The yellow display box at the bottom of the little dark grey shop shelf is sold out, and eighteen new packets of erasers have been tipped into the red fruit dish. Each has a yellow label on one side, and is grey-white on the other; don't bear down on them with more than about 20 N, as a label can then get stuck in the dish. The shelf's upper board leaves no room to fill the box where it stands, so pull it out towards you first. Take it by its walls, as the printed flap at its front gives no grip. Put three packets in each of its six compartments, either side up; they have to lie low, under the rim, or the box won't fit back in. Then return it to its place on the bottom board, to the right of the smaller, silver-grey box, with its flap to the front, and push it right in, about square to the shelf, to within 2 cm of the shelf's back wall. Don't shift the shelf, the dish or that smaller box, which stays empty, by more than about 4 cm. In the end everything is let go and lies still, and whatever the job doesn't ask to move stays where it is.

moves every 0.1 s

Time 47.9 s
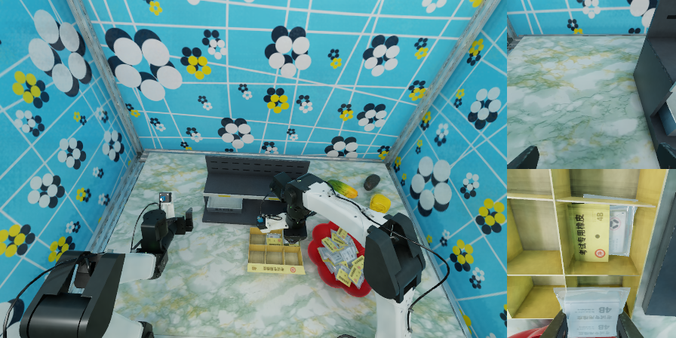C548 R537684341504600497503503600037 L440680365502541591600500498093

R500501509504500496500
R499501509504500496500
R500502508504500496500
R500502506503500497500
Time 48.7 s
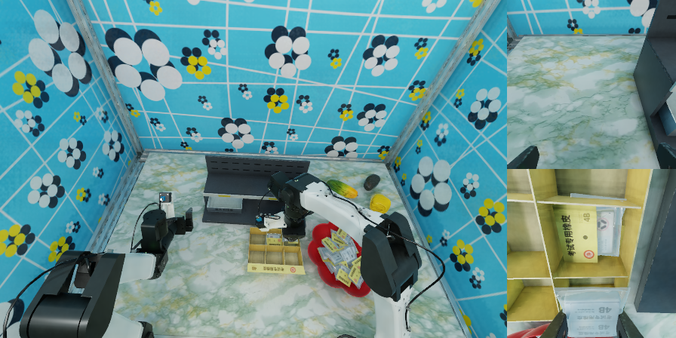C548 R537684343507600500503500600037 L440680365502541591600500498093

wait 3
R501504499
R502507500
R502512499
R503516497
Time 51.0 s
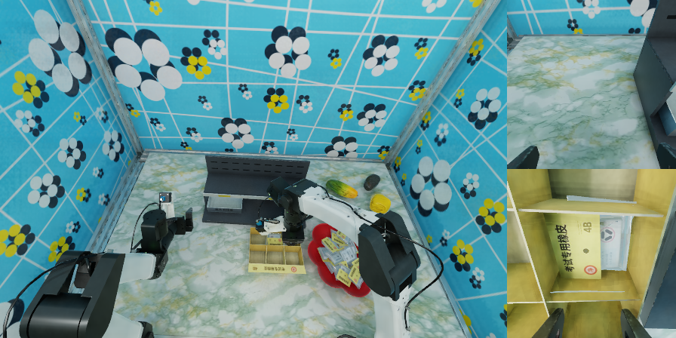C548 R538689343507600500503500600045 L440680365502541591600500498093

R505460498502498500500
R516460494506494501500
R527461490510491502500
R546466483515485502500
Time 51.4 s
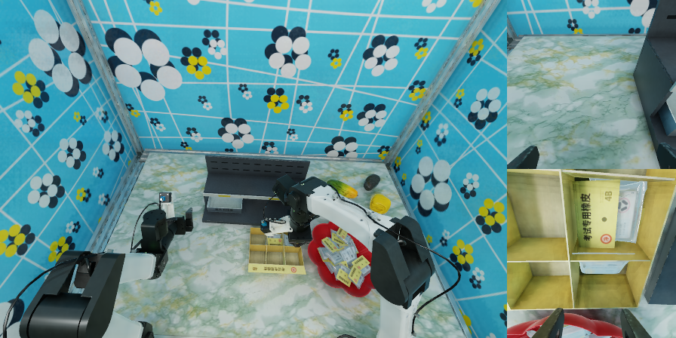C548 R543682338507600501500499600045 L440680365502541591600500498093

R556472482519480502500
R562480484523476502516
R562482488526473503516
R556486492527472503510
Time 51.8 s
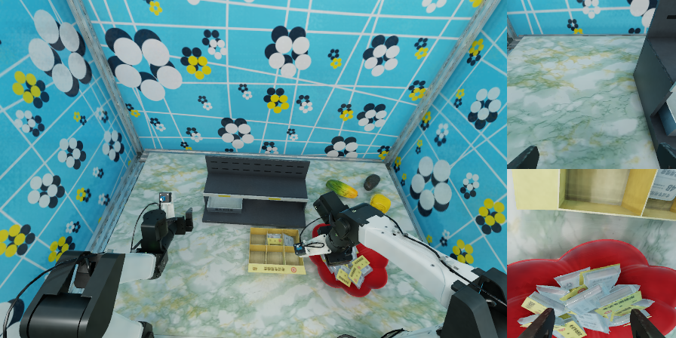C548 R566679326504599516484485597060 L440680365502541591600500498093

R550487496526472502500
R537490502523474501500
R528493504520476500500
R513497509515480500500
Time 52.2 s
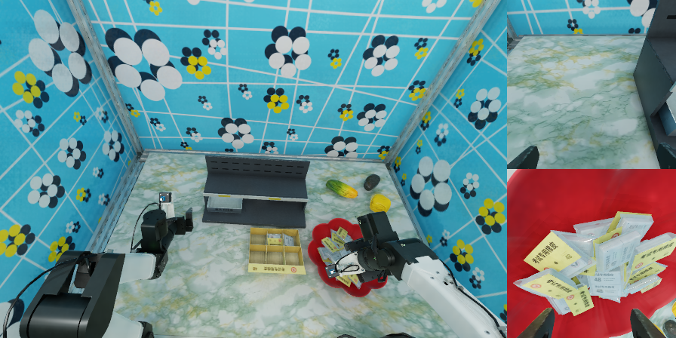C548 R582680320500595533468469589060 L440680365502541591600500498093

R504499512512484501500
R497496515510488501500
R495493514509492501500
R496490512508495501500
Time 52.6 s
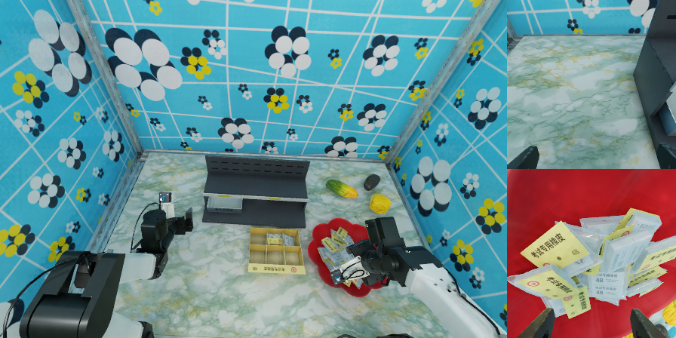C548 R583681321497593536459466585060 L440680365502541591600500498093

R496490511507496501500
R496491509506497501500
R497491509506498501500
R497492508506498501500
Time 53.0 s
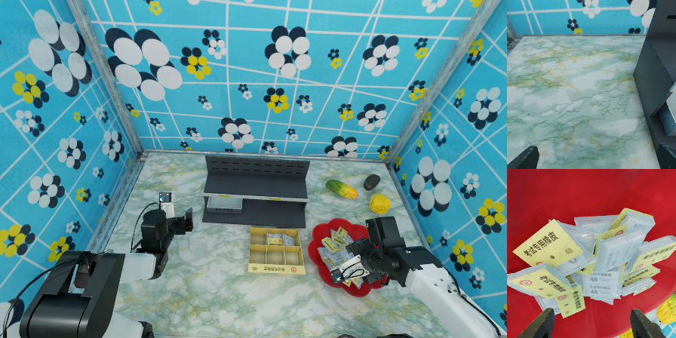C548 R582681323496592538458464583060 L440680365502541591600500498093

R498493506504499501500
R499495504
R499498502
hold
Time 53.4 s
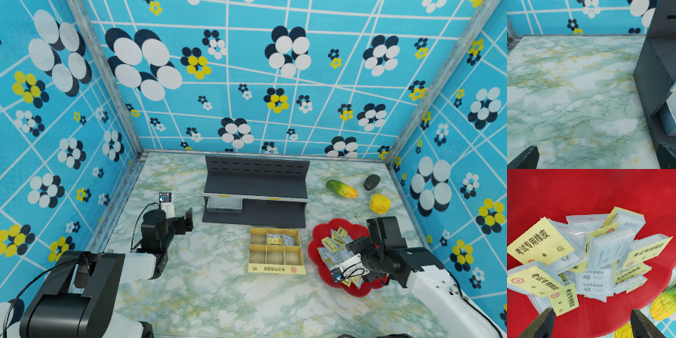C548 R582679324495591541457461582060 L440680365502541591600500498093

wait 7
R500506506
R500513510501500500500
R499520514
R499523515
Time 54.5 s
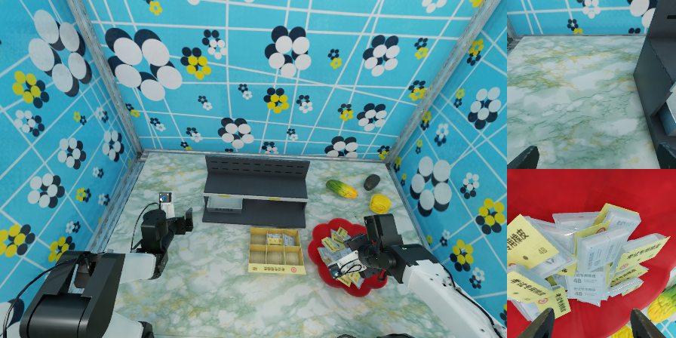C548 R582682327495591542457460581060 L440680365502541591600500498093

R499527511
R500527508
R500524506
R500521506
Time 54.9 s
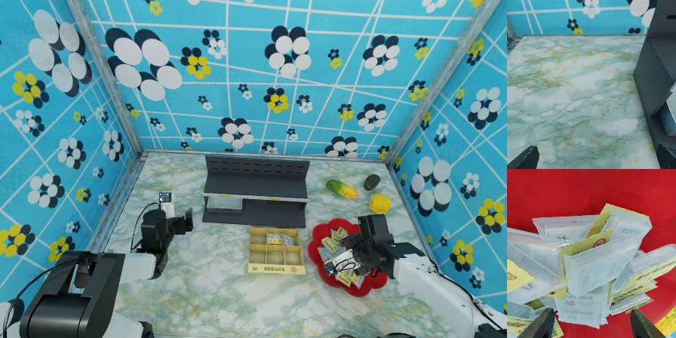C548 R581688331495591542457460581060 L440680365502541591600500498093

R500516502
R501511498
R502509494
R502509492
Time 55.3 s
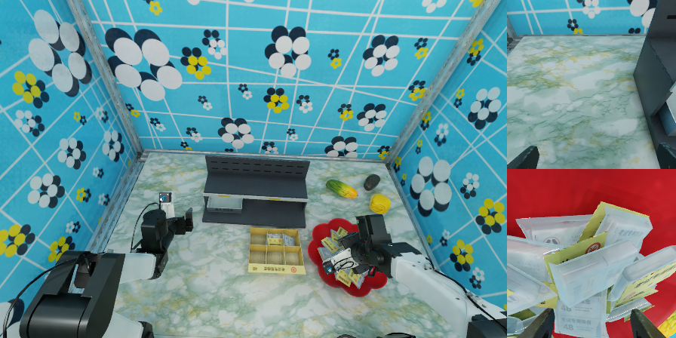C548 R581690333495590543458459581061 L440680365502541591600500498093

R502509492499500499495
R502509492499500499495
R502508493499500499494
R502506494499500499494
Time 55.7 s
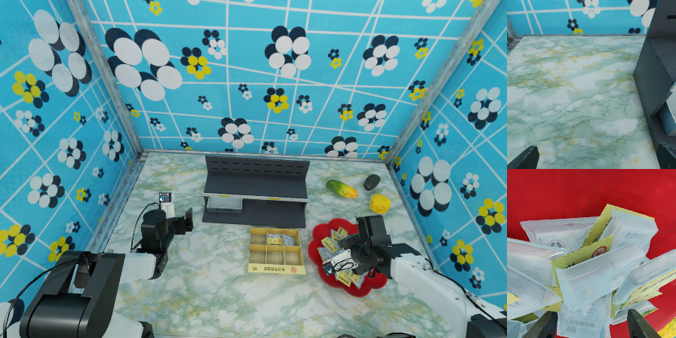C548 R581690332495590542457460581054 L440680365502541591600500498093

R502506494499500499494
R502505495499500499494
R501503497500500499494
R501501497500500499494
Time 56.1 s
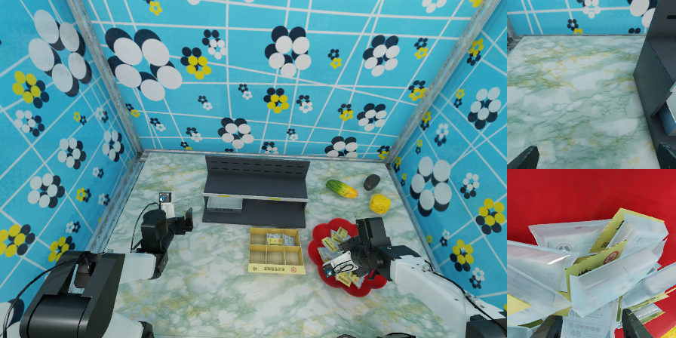C548 R581692331495591542457460581046 L440680365502541591600500498093

R501501498499500500494
R501500499499500500494
R500500499499500500494
R500500499499500500494
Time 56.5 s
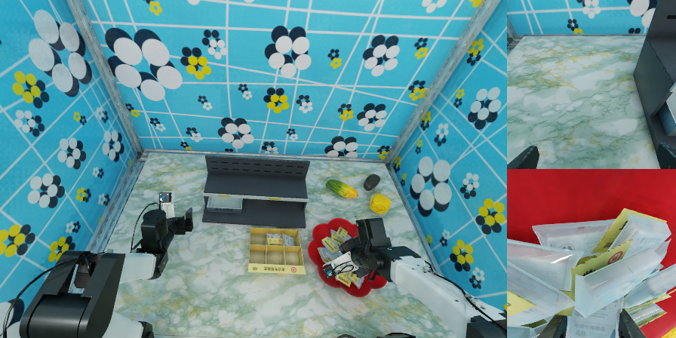C548 R581692331496591542457460581039 L440680365502541591600500498093

R500500500500500500494
R500500500500500500495
R500500500500500500495
R500500500500500500507
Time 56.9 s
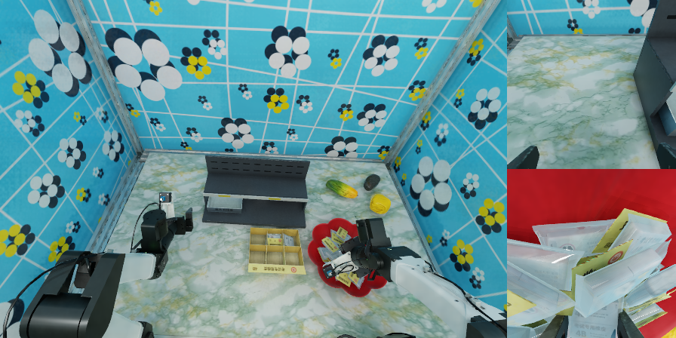C548 R581692331496591542457460581037 L440680365502541591600500498093

hold
hold
hold
R500491497
R499483494499501500500
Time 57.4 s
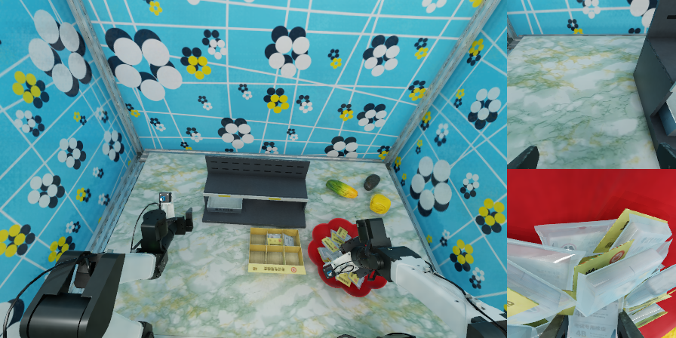C548 R582691330496591542457461581037 L440680365502541591600500498093

R494468493497503500500
R489456496495506500500
R475457498492509500500
R467467495490513499500
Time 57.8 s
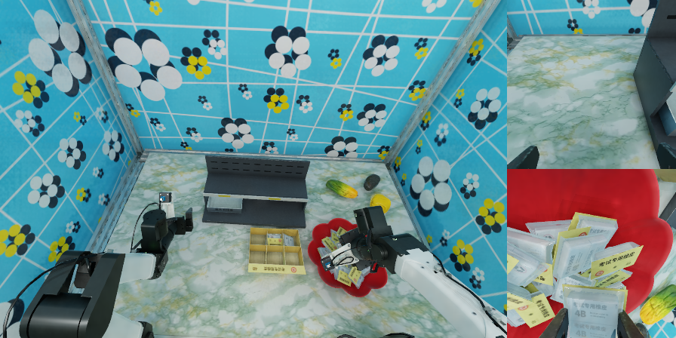C548 R575678331495591541459461583037 L440680365502541591600500498093

R452487490485516499500
R443501488483520498500
R436505490483523497500
R433503492485525497500
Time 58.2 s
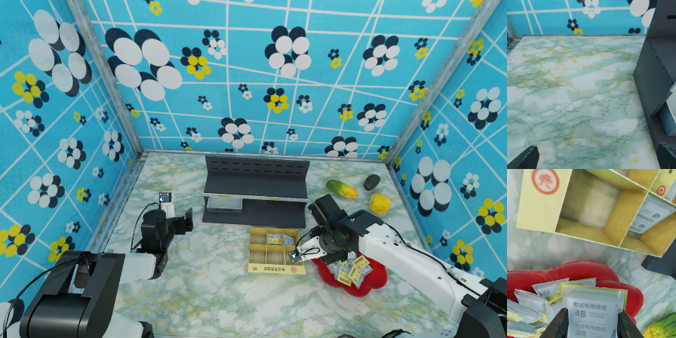C548 R553677330500597525467477591037 L440680365502541591600500498093

R432501495487526497500
R432501494487526497500
R435502492487525497500
R438503490486524497500
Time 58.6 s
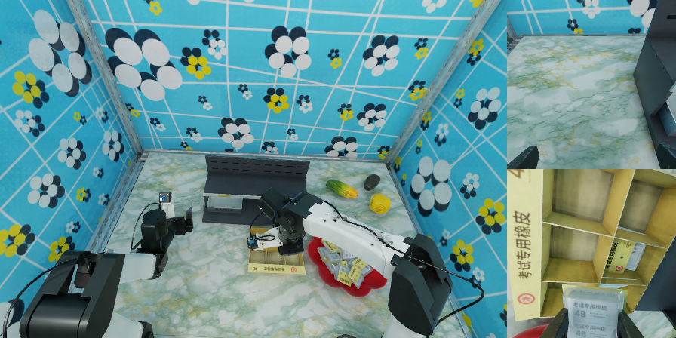C548 R527678332504599515484486598037 L440680365502541591600500498093

R450505488487520496500
R459507486487517496500
R473510485489513496500
R480512486490510496500
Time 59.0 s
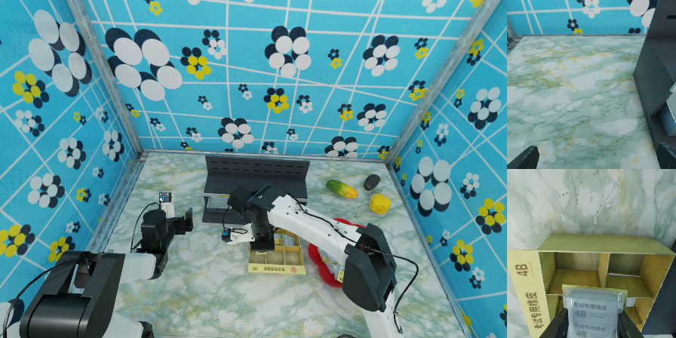C548 R512680332506600506498494600037 L440680365502541591600500498093

R487513487492507497500
R489514489494505498500
R494511490495503498500
R496506492496502498500
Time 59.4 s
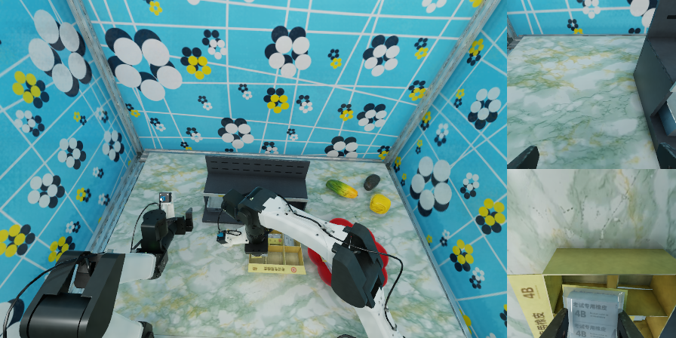C548 R509683331507600502502498600037 L440680365502541591600500498093

R497504494497502499500
R498502494497501499500
R499503493497501499500
R499503493497501499500
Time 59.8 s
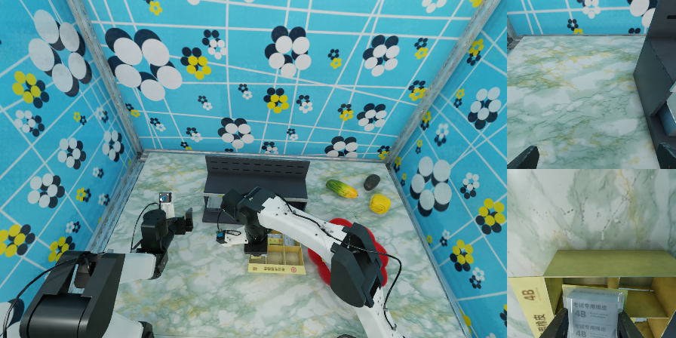C548 R509683330507600501503498600037 L440680365502541591600500498093

R499503494
R499502496
R499501498
hold
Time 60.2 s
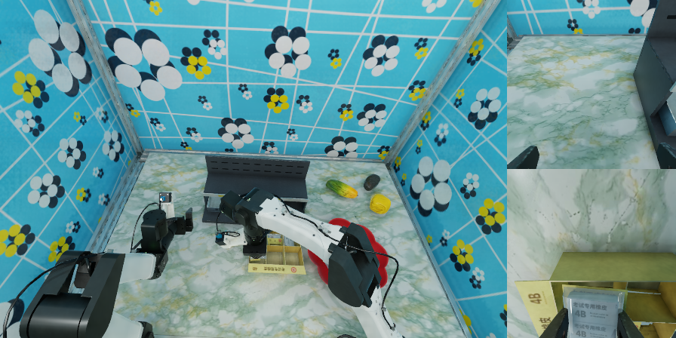C548 R509684329508600499503501600037 L440680365502541591600500498093

hold
hold
R500499500498500504500
R501499500496500508500
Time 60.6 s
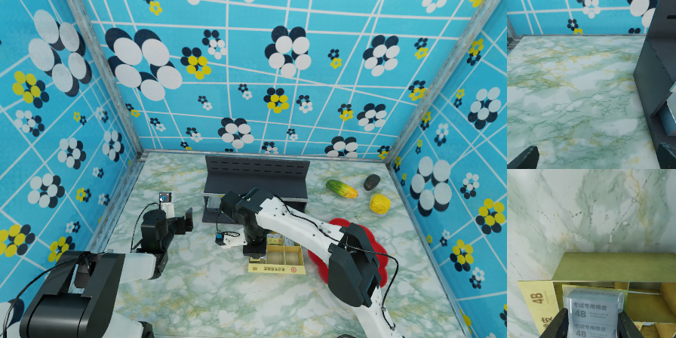C548 R508684328507600498503502600037 L440680365502541591600500498093

R501498499493500513500
R503496499491500518500
R501489503494500519500
R497484504497499519500
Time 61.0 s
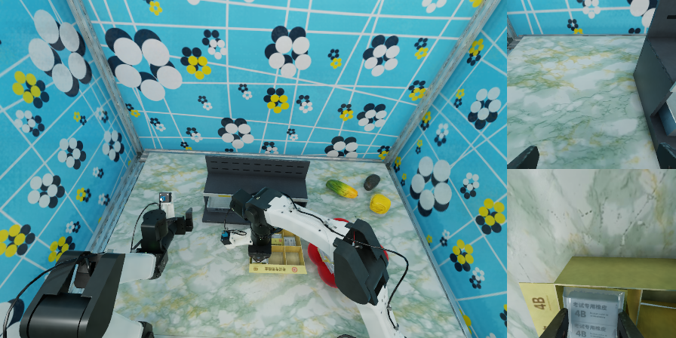C548 R510687327496599488506513599037 L440680365502541591600500498093

R494485503500498514500
R495489501500498510500
R497491501501498507500
R499491501501498505500
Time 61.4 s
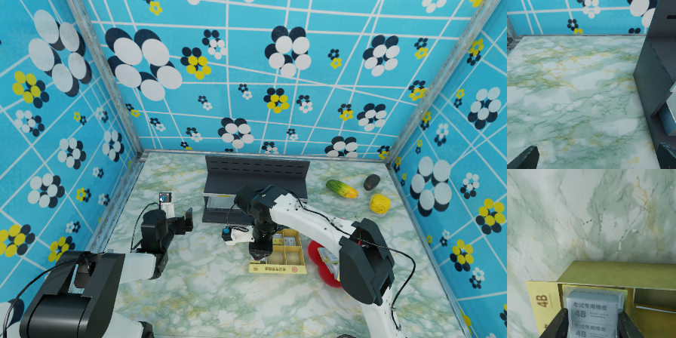C548 R509685328490598486504514599037 L440680365502541591600500498093

R500492501502498504500
R501491501502498504500
R501492501502499503500
R500493502502499503500
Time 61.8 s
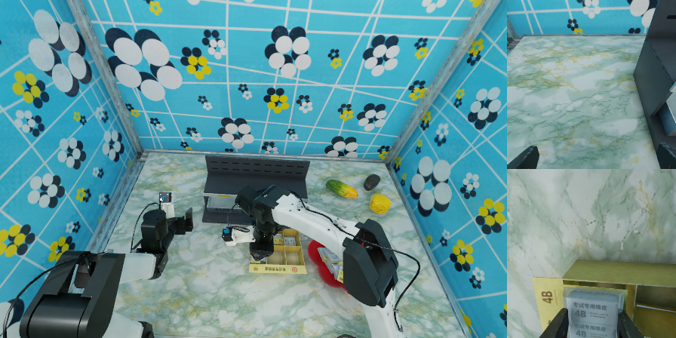C548 R509684327487598487502513599037 L440680365502541591600500498093

R499497502
hold
R501502501
hold
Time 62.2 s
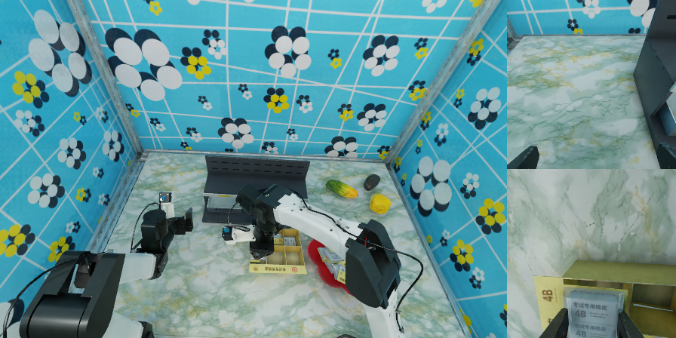C548 R508683328486598488502512599037 L440680365502541591600500498093

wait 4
R502502501
R503503502
R503503502
R502502501
R500506500
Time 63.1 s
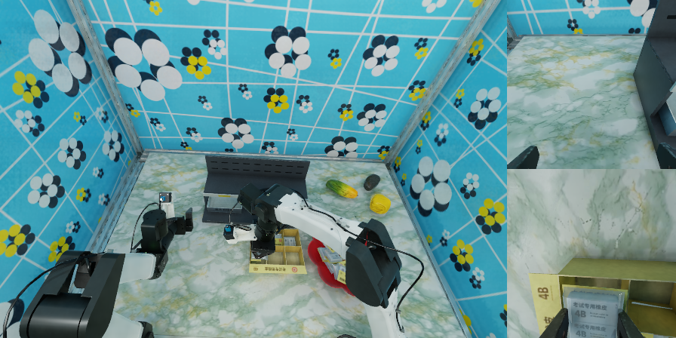C548 R509684328486598488502512599037 L440680365502541591600500498093

R500510499
R500512500
R499512500
R498508501
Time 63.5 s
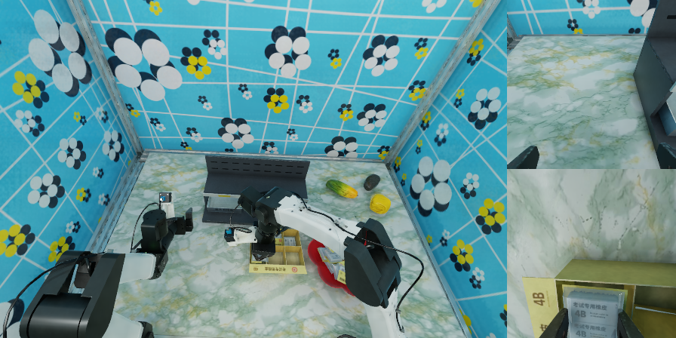C548 R510686328486598488502513599037 L440680365502541591600500498093

R499506501
R499504501500499500514
R500504500500499499508
R500504499
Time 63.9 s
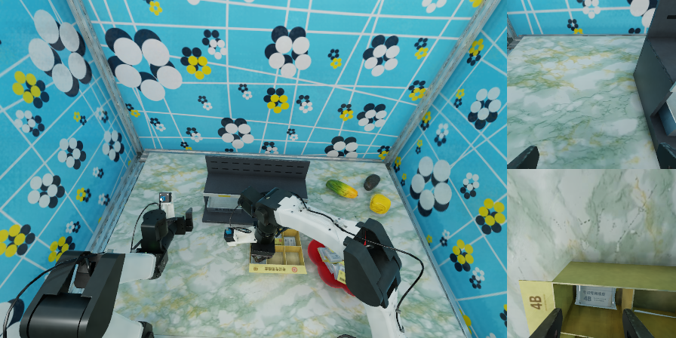C548 R509687328486598488502512599047 L440680365502541591600500498093

R500504499
R500504500
R501504500
R501504500
R501503500
R501503500
R501503500
R501503500
R501503500
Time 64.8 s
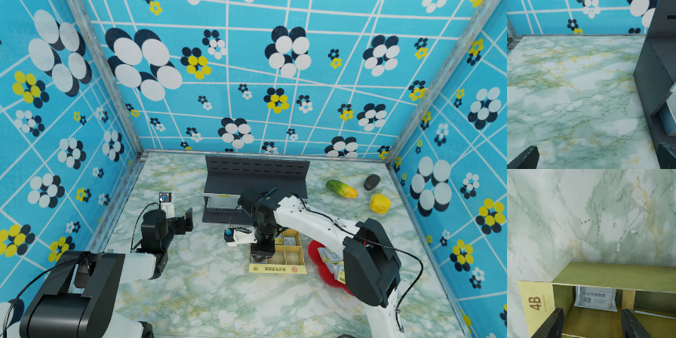C548 R509687328486598488501512599046 L440680365502541591600500498093

R501502501
hold
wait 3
R500491500
R500482500
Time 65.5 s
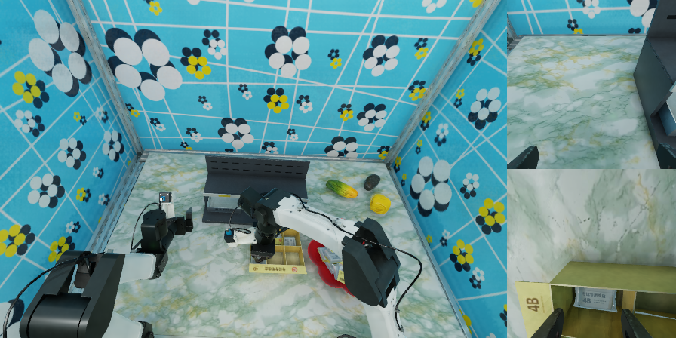C548 R510687328487598488502513599046 L440680365502541591600500498093

R506478504501500499495
R511477509502500499495
R520482513503500497494
R528486517504500496494
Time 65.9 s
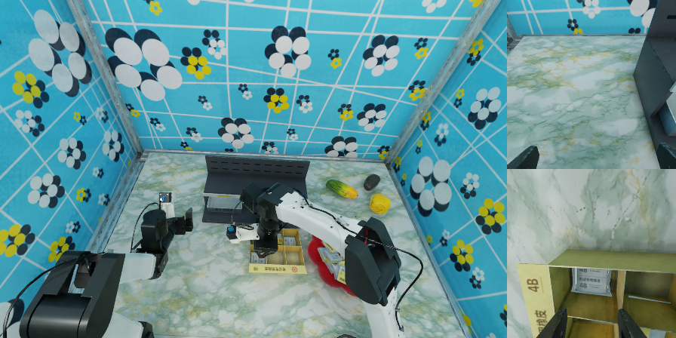C548 R513685331490599488502512599039 L440680365502541591600500498093

R531486520505500496494
R531485521506499496494
R531485519507498496494
R532484519507498496494
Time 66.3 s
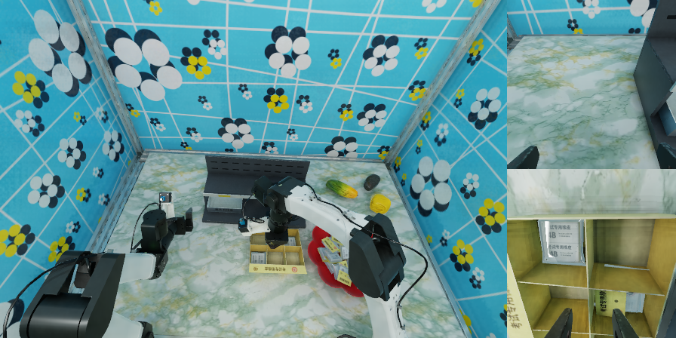C548 R523685337495600492503508600031 L440680365502541591600500498093

R532484517507498496494
R533484517507498495494
R527489512506498496494
R520494508505498497494
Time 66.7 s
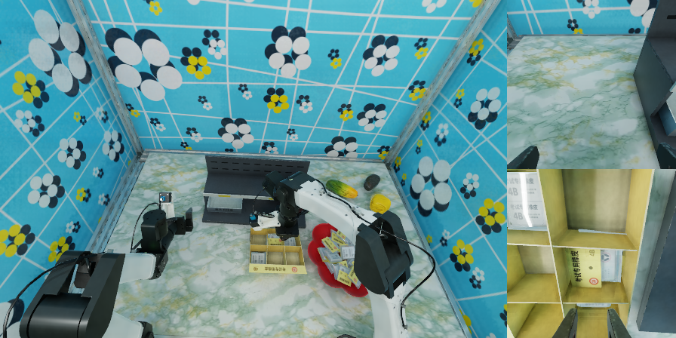C548 R532685343501600496503504600022 L440680365502541591600500498093

R511499503504498499494
R504500502504499501494
R501496503504500502494
R500492503504500503494
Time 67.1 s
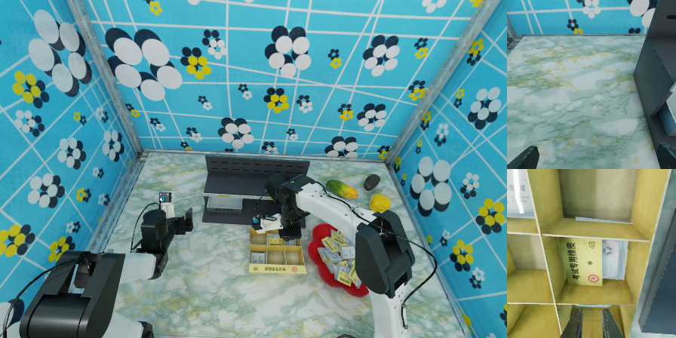C548 R534687343503600496502504600014 L440680365502541591600500498093

R499491502503500503495
R499491501503500503495
R500496501502500502495
R500502499502500502495
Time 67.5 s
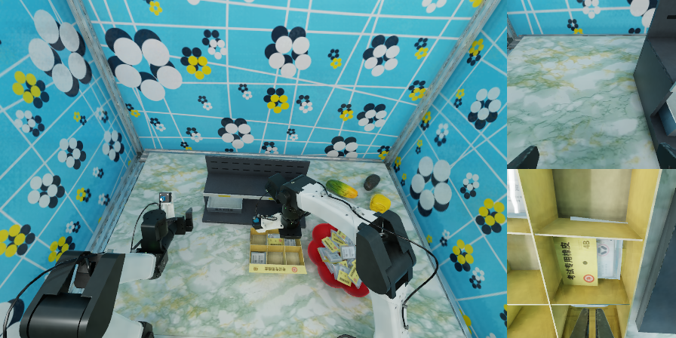C548 R534688343503600498502502600003 L440680365502541591600500498093

R501505499
R501506500
R500504502502500503500
R500503503503500503500
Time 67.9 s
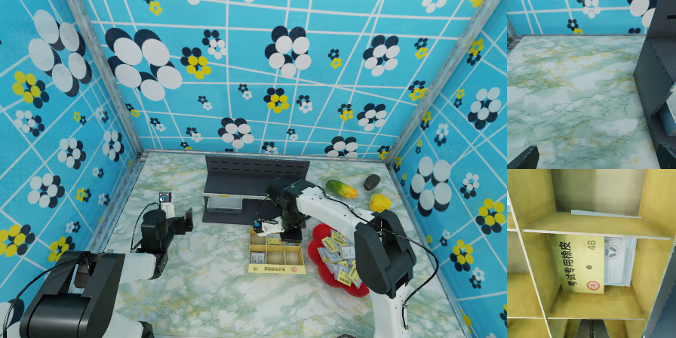C548 R535692342504600497502503600000 L440680365502541591600500498093

R500503503502500503500
R500503503502500503500
R500502503502500503500
R501504502502500503500
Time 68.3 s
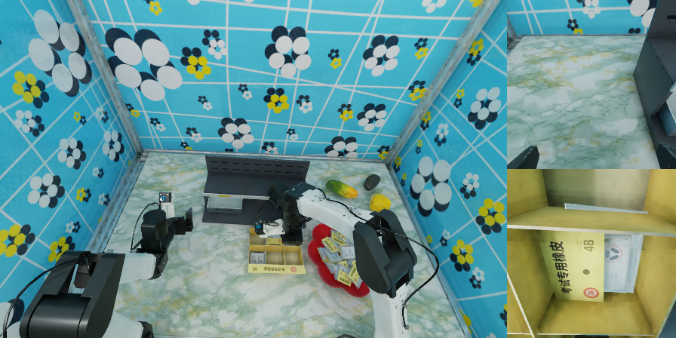C548 R536695343504600498501502600000 L440680365502541591600500498093

R500500502502500503500
R499498502502500503500
R498497502
R499497502
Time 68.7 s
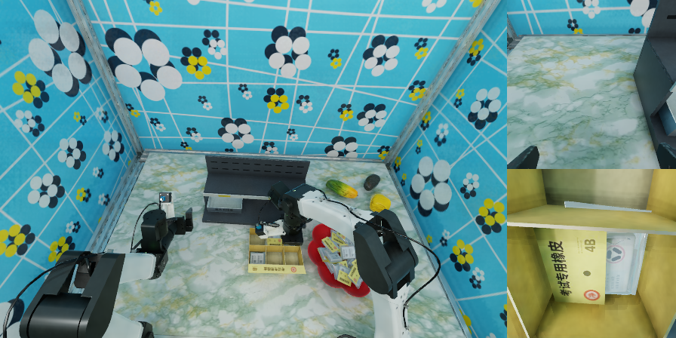C548 R537695343503600498501502600000 L440680365502541591600500498093

R499497501
R499497501
R499492501
R499486501
R499479501
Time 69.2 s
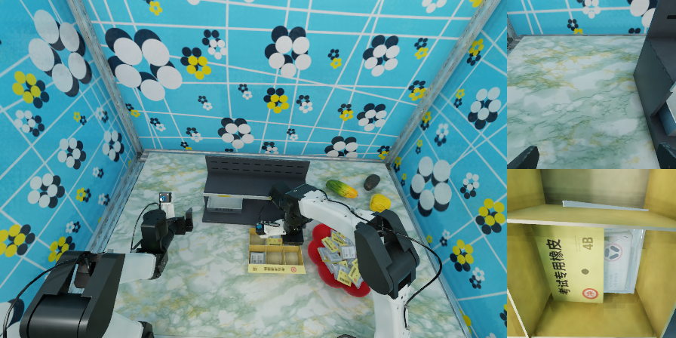C548 R537695343502600499501501600000 L440680365502541591600500498093

R498472501
R498469501
R498470501
R499478499
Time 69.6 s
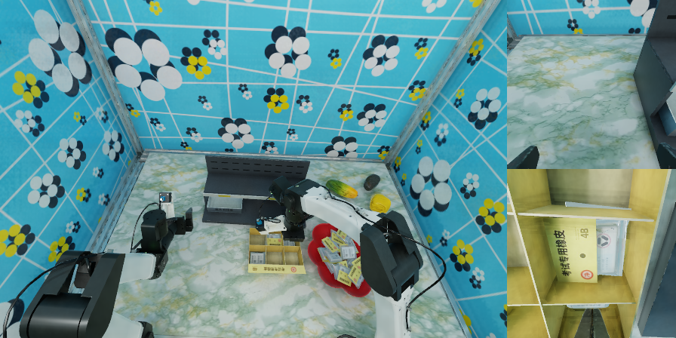C548 R536689344501600500501500600000 L440680365502541591600500498093

R500485498
R499488498
R499489499
R498489500
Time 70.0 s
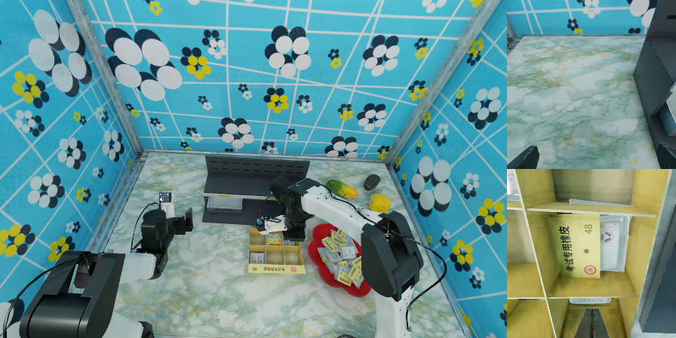C548 R537689343502600499501501600000 L440680365502541591600500498093

R498489500
R498490501
R499493500
R499496499
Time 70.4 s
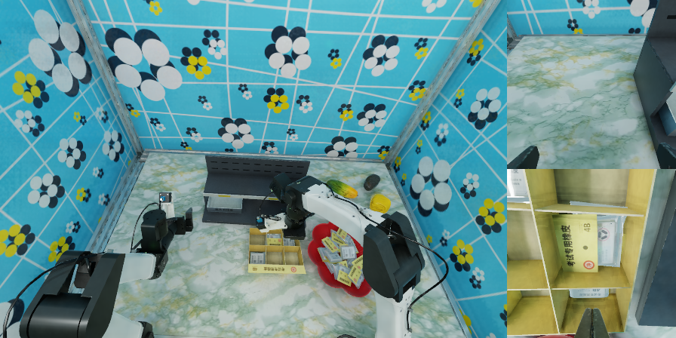C548 R536686343501600500501500600000 L440680365502541591600500498093

hold
hold
hold
hold
R500491500
